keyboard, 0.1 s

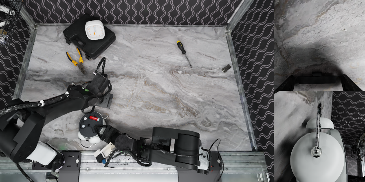R -155 805 131, -84 31 44, -29 -95 11, 53. L -159 837 288, 8 95 31, 97 0 -26, 73. Camera 852, 1 93 37, 100 -1 0

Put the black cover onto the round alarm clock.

R> x40 L> x5
